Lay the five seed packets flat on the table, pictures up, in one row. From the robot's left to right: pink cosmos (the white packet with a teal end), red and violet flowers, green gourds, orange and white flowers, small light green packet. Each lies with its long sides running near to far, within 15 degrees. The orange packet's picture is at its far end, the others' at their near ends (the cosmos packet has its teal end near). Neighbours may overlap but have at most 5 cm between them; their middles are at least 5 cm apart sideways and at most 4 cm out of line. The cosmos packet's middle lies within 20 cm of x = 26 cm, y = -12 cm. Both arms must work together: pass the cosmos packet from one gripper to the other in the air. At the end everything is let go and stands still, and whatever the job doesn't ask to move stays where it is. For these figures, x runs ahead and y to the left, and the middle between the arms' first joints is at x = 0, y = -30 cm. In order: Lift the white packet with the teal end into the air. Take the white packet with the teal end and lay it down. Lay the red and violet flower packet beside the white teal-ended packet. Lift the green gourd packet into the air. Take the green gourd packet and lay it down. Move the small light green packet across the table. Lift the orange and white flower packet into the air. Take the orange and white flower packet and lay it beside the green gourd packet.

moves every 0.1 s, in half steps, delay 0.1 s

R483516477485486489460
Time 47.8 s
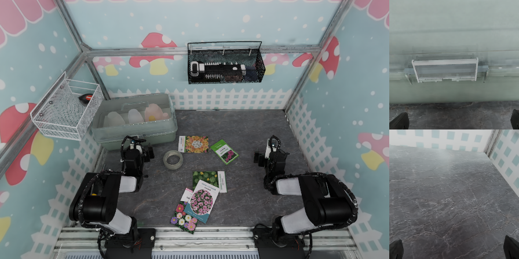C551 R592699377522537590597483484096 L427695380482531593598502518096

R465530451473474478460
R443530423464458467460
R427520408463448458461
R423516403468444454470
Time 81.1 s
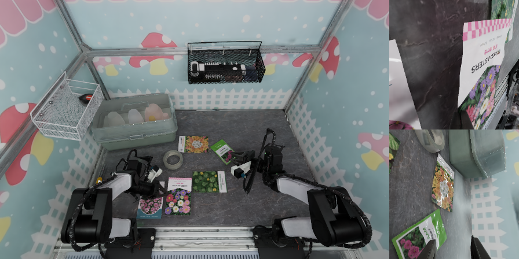C551 R542689361421533552494412547032 L467712323576565503565424498002

L500532489494496500499
L499522492494496500499
L501516491494498500499
L500512489494498500499
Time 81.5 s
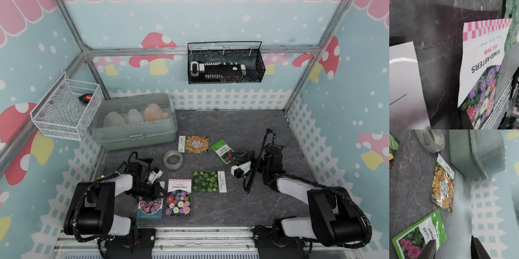C551 R542689361421533552494412547032 L467716323576565504565424499002

L500512487494498500499
L498510490494498500499
L500512487494498500499
L500510489494498500499
L499506492
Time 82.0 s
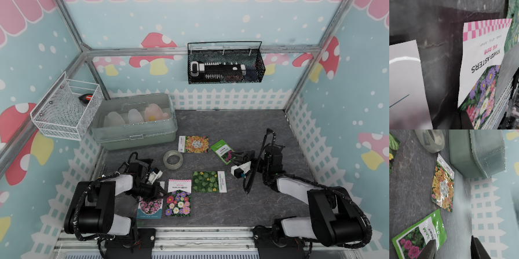C551 R542689361421533552494412547032 L467717322576565503565424500002

hold
hold
hold
R504512499495518491483 L496488482493502498519
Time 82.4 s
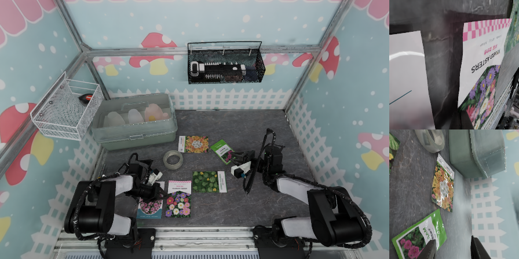C551 R542689361421533552494412547032 L467717321576565503565424501002

R509522496488534485483 L492476467487506499519
R505526479485546478491 L482444468489506498514
R501520470488550474500 L478414481495508498500
R500518466491552476500 L477408496503508490500
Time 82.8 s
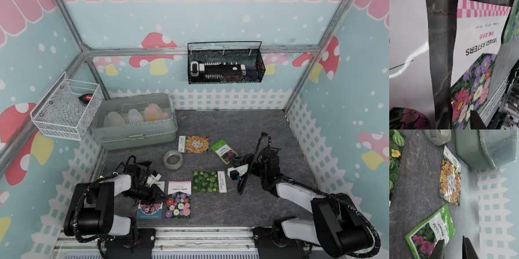C551 R540692358430541558493415552016 L465714319577564499564424506019

R504520466491552476500 L483420494503508486500
R508524469492554478500 L486436486497508480500
R510522469494554479500 L486438486495506476500
R511522468494556479500 L483448496496504478500
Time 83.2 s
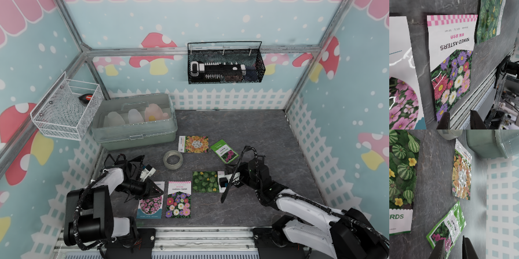C551 R535694349444551566492418556016 L461703320580560501560420504020

R513522467497556480500 L483456500497502482500
R511518466499558479500 L489468500500502487500
R504514464499560481500 L492474501499502492500
R493512460501560480500 L497480499500502494500
